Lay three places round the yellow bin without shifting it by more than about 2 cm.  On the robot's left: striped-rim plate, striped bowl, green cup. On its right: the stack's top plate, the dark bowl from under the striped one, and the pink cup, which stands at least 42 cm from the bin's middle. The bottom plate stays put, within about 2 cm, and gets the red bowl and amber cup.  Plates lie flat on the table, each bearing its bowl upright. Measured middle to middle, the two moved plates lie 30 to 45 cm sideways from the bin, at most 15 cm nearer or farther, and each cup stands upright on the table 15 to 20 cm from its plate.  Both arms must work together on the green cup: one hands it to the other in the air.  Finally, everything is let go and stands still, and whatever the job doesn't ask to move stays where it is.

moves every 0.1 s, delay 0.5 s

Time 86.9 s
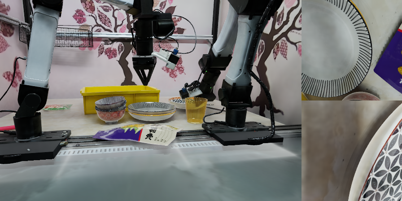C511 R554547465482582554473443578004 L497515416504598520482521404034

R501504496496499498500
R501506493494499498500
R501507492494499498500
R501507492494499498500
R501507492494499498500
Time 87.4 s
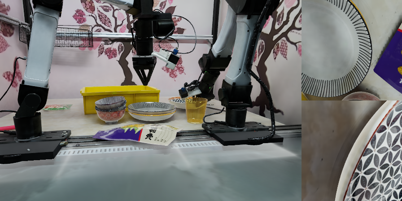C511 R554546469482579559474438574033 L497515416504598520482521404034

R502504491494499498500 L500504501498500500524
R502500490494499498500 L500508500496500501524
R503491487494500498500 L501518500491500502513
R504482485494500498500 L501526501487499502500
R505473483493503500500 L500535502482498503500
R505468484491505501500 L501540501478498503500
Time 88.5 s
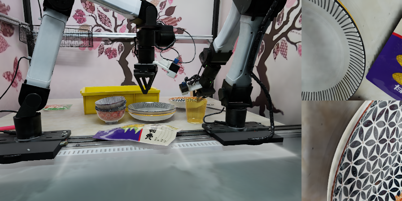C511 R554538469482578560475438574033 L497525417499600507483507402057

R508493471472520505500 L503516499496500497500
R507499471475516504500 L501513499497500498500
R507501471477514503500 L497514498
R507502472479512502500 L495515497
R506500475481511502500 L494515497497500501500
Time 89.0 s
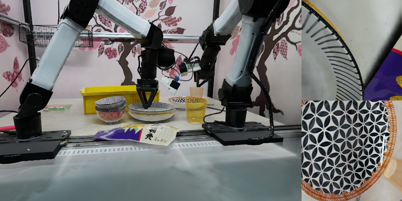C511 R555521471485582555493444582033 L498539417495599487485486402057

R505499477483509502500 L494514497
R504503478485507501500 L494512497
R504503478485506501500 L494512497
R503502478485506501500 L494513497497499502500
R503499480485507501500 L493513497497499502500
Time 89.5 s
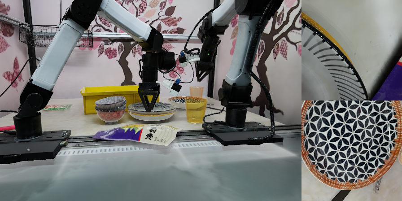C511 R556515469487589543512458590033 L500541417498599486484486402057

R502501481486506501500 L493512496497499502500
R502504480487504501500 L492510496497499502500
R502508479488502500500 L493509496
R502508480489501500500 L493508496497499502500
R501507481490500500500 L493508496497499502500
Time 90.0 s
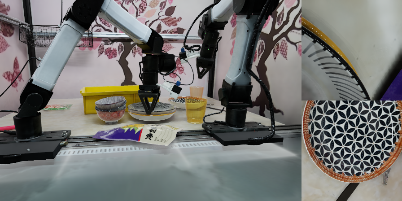C511 R557512468488592538521465591033 L500543418499599486483486402057

R501506482491500500500 L492508496497499502500
R501506482491500500500 L493508496497499502500
R501506482491500500500 L493507496498499502500
R501506482491500500500 L493507496497499502500
R501506482491500500500 L492507496497499502500
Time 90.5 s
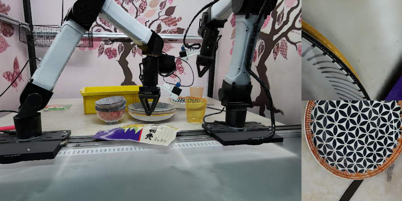C511 R557511468488593535525468591033 L500544418499599486484486402057

R500506482491500500500 L492507496497499502500
R500506484492500500500 L492507496497499502500
R500505487493500500500 L492507496497499502500
R500504489494499500500 L492507496497499502500
R500504489494499500500 L494506497
R500503490495499500500 L497504498
R499503491495499500500 L499502499
R499503491495499500500
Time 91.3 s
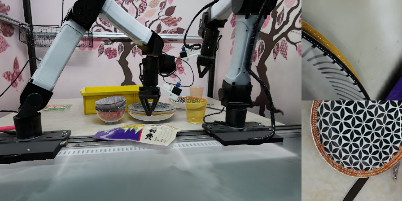C511 R557512466489594533526471592033 L500545418499599486484486402057

R499503491495499500500
R499503491495499500500
R499503491495499500500
R499503491495499500500
R499503492496499500500
R499502494
R499501497
R499501498
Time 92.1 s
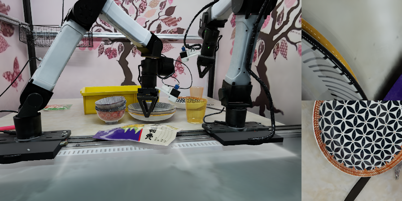C511 R557512466489594532526472592033 L499546417497599484485484403057

hold
hold
L500500500500501500460
L500500500500501500460
L500500500500500500461
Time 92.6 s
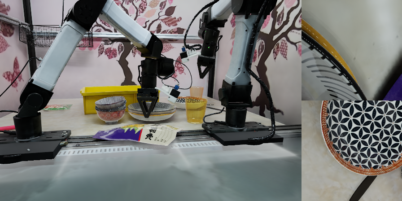C511 R557513464489595528526475593033 L498546417497599483485483403057

L500500500500500500476
L500500500500500500476
L500500500500500500476
hold
hold
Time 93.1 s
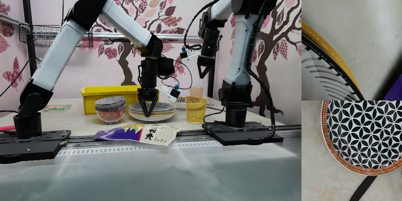C511 R557513464489595528526475593033 L498546417497599484484483403025

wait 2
L500498499501499499490
L500496499502499499490
L500491498506499499490
L500486497509499498490
L500482495514499498478
L500478494517498497480
L501478494522497497483
L502478493523497497486
L503478494525497496488
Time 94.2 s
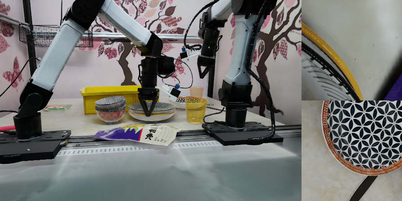C511 R557513464489595528526476594033 L499545417498599487482487402022

L505476497527497494490
L507473501528497493491
L509470503529497492493
L510463504529496491495
L510455505529496490500
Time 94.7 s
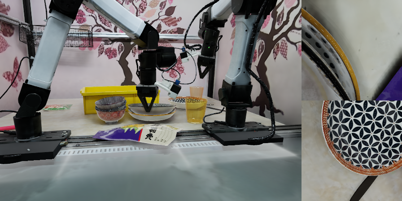C511 R557513464489595528526476594033 L499540415500599511482511402010

L512437509529495488500
L513420513530495485500
L511425518527494485496
L503418521525491485496
L502431521522491486496
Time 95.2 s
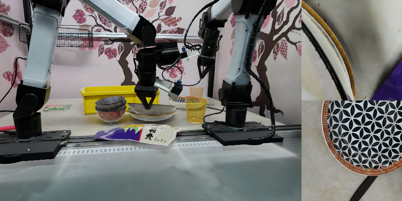C511 R557513464489595528526476594033 L498537411501593537480536409005

L494425519521490488496
L484427519520489488496
L474427520519488489496
L469431521518488489496
L464439522518488490496
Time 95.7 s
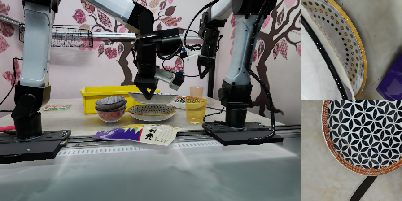C511 R557513464489595528526476594033 L499526410504587549482549415005

L459447524517487492496
L454453525517486493496
L462460522516488495496
L462461521516489495496
L461461521516489495496
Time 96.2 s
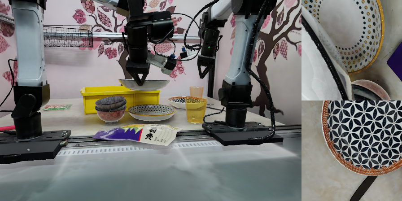C511 R557513464489595528526476594033 L491514410502585553490553416005

L455460522517488495496
L463461521517490495496
L462462520517490496496
L460464521516490497496
L453464522516489498496
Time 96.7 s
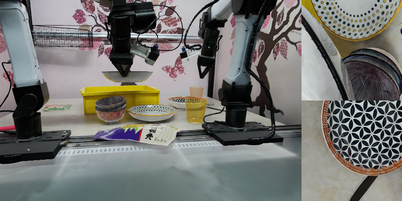C511 R557513464489595528526476594033 L477508413498584554499554416005

L461466520516491498496
L461469518516492499496
L460473519516491500496
L453475521516490500496
L464474519516492499496
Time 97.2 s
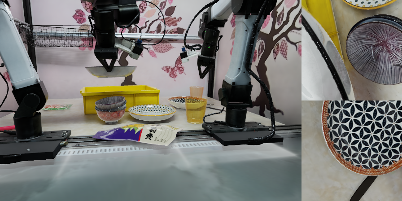C511 R557513464489595528526476594033 L462503416493584555509555417005

L465478518516493499496
L465482519515493499496
L458486521515491499496
L469482520516493498496
L474482521517494498496
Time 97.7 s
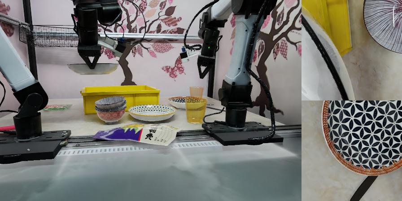C511 R557513464489595528526476594033 L447501419487583555518556419005

L474484524517495498496
L466487527518492497496
L473483524518494498496
L474480526519496499496
L473479529520497500496
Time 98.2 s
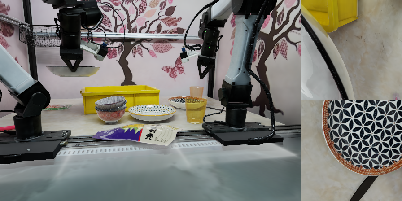C511 R557513464489595528526476594033 L431504420478582553524557421005

L465481532521494500496
L472477530520496502496
L474476532521497503496
L471475535522497503496
L462478536522495503496
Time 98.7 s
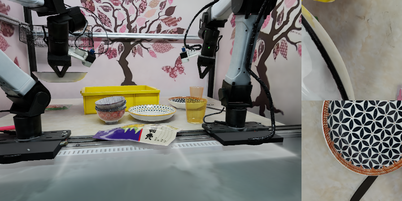C511 R557513464489595528526476594033 L418510421474583550531556423005

L470473533522496505496
L474478535522497506496
L475485538522497507496
L472487537522495507496
L473493535522492508496
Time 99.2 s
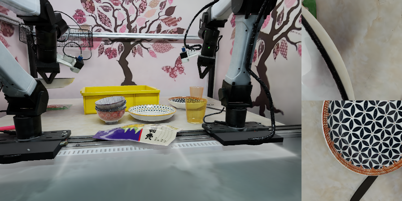C511 R557513464489595528526476594033 L405516422471584546539555426005

L479495537523492508496
L482494538524492508496
L482496537524491508496
L482496537524490509496
L482488538525491509496
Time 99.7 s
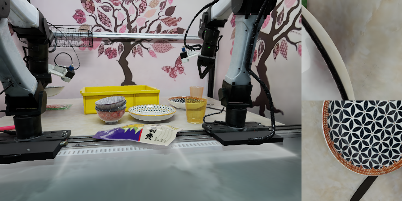C511 R557513464489595528526476594033 L396525423468585543545553428005

L484485537523492509496
L486480537523494508496
L487480534521495508496
L490482527517496506496
L492484523514496505496
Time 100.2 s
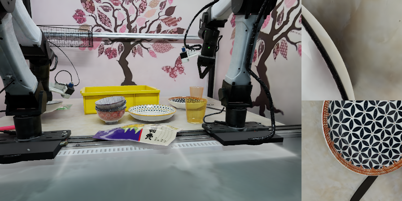C511 R557513464489595528526476594033 L395542423467586539549551429005

L493486519512497504496
L494488517511497504496
L495488515510498503496
L496490513508498503496
L498492511507498502496
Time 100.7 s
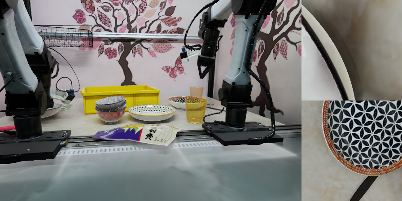C511 R557513464489595528526476594033 L394546425464583543550556434005

L498494509506498501496
L499495508505498501496
L500495508505498500496
L500495508505498500496
L500495507505499500496
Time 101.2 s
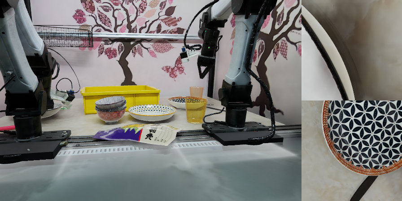C511 R557513464489595528526476594033 L393547426463582544549557435005

L500495507505499500496
L500495507505499500496
L500494507505499501496
L499494507505499501496
L499494506505499501496
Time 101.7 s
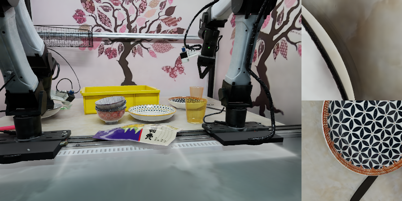C511 R557513464489595528526476594033 L393547427462581544550558435005

L500495507505499501496
L500495507505499501496
L500495507505499500496
L500495507505499500530
L500495507505499500530
L499494507505499501522
L499491509506498501500
L498490509506498501500
L498490509506498501500
L498491509506499501500
L498491509506498502500
L499487508506499502500
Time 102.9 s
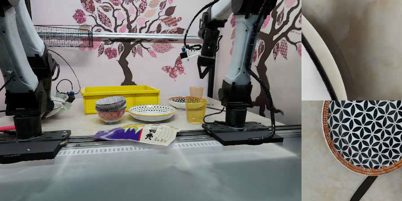C511 R557513464489595528526476594033 L393548426463582543550557434033

L499484507506498502500
L501475505506499502500
L503467504506499502500
L509459503505501501500
L514455503504504501500
L522460499501508500500
L528466495499511499500
L535472492496515498500
L539473493496517498500
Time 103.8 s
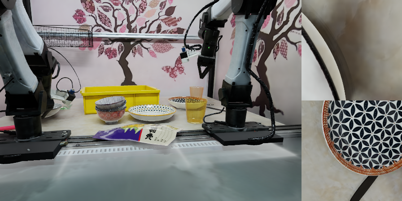C511 R557513464489595528526476594033 L395545425464583544549556434034

L527478496498512498500
L528478496499512497500
L531477496498513497500
L527477500501511497500
L529475501501512496500
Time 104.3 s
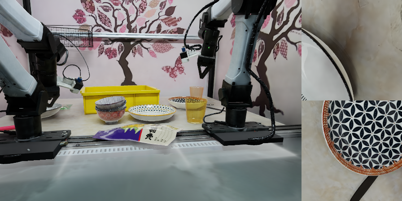C511 R557513464489595528526476594033 L406534423474585546537553424034

L532476499499513496500
L527479500500511496500
L531477500500512496500
L533478498499514495500
L529478500500511496500
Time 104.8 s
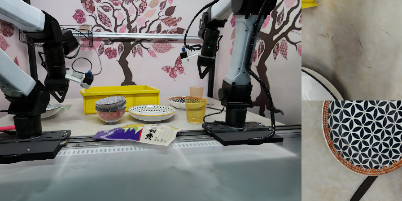C511 R557513464489595528526476594033 L419530420486589544521546414034

L531476500500512495500
L535477498499515495500
L529479499500512496500
L532477499500513495500
L531478498499514495500
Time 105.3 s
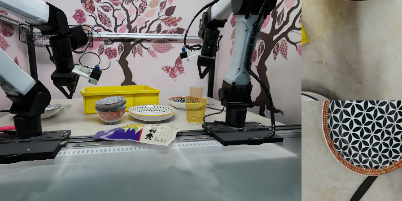C511 R557513464489595528526476594033 L430526417497592538504538408034

L530479499499514495500
L528479499500512495500
L525481498500511495500
L524481498501511495500
L521482500501509495500
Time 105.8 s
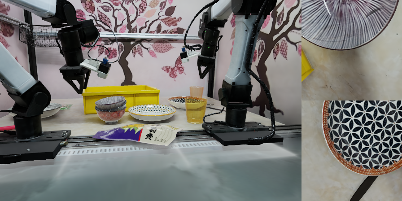C511 R557513464489595528526476594033 L441522415505595532488532406034

L517484501502507496500
L515485501502506496500
L514485501502506496500
L515484501502506496500
L516484501503506496500
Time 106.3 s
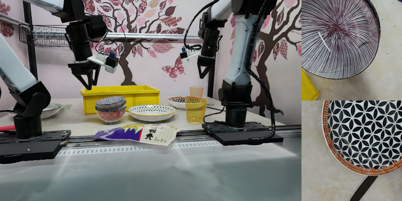C511 R557513464489595528526476594033 L450518414512596525475528407034

L516484501503506496500
L512486501503504496500
L509486503503503496500
L507487503503502497500
L507487503504501497500
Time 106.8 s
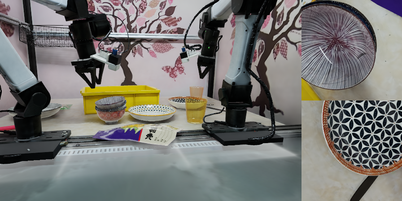C511 R557513464489595528526476594033 L453517413515596522469525408034

L507487503504501497500
L507487503504501497500
L506487504504501497500
L506487504504501497500
L506487504504501497500
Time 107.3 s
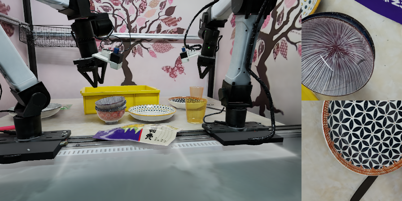C511 R557513464489595528526476594033 L455517412516597520466524409034

L506487504504501497500
L506487504504500496500
L506487504504500496500
L506488504504500496500
L506487504504501497500
L506487504504501497500
L506487504504501497500
L506488504505500496500
L506488504505500496500
L505489504504500497500
L505489504504501497500
L505489504504501497500
L505490503504500497500
L504491503504500497500
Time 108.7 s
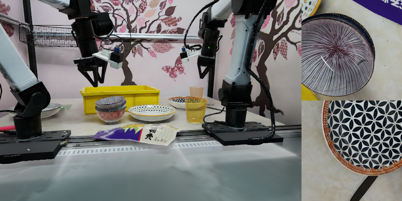C511 R557513464489595528526476594033 L455516412516597520465524409034

L504491503504500497500
L504491503504500497500
L504491503504500497500
L505496502504500497518
L505501501505500497518
L505511498506499498510
L505521497507498498500
L505527498508496498500
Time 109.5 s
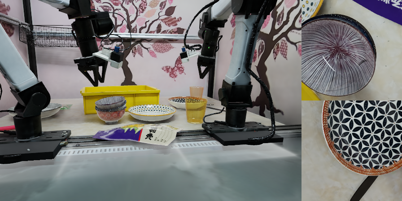C511 R557513464489595528526476594033 L456516412517597520465525409034

L506526502509495497500
L507515506509495496500
L507510509508495495500
L507508510508496495500
L506506509507497496500
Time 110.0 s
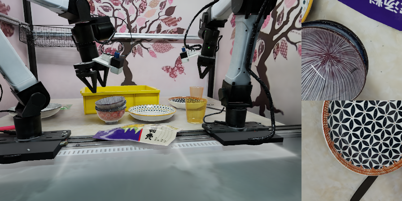C511 R557513464489595528526476594033 L456521409516597520463525410052

L505506508506498496500
L506505508506498496500
L505505507505498497500
L504505506505498497500
L505504507505498497500
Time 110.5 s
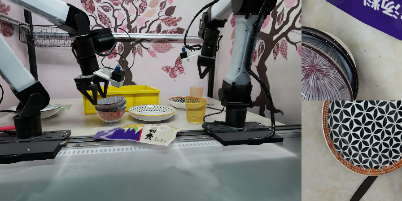C511 R557513464489595528526476594033 L456530408516596523465527410052

L504506506504498498500
L504505506504498498500
L504506506504498498500
L504504505504498498500
L504501505504498498500
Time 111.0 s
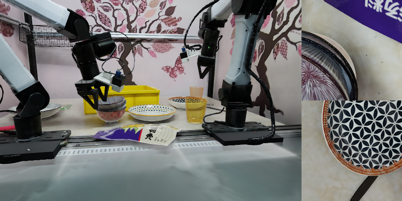C511 R557513464489595528526476594033 L457534408517595524466529411052

L504499505504498498500
L503498505504498498500
L502499505504499498500
L502499505503499499500
L502499505503499499500
